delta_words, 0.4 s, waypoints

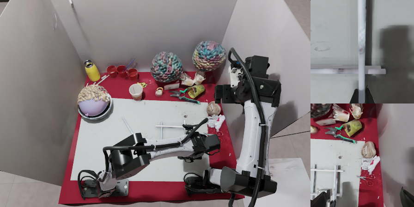R 273 625 385, 0 88 48, 100 0 0, 92. L 137 885 235, 1 98 19, 100 0 -3, 7. Camera 931, -1 87 49, 100 1 0

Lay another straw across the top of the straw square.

R right 0 tipaway 0 open 1 L right 1 down 3 near 1 tipaway 1 cw 1 tipleft 1 close 5
